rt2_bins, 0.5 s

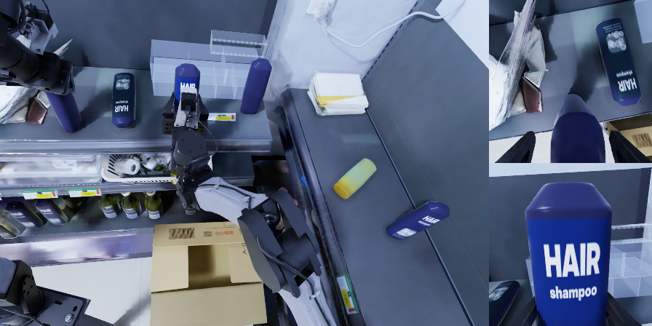R 490 155 198, 94 29 19, 30 -95 -4, 56. L 387 419 229, 48 9 -87, 18 -98 0, 77. Camera -1 2 698, 58 -4 -82, 21 -96 20

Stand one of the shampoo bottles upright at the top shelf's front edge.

0 128 128 128 128 128 128 212 128 128 128 128 128 128 44
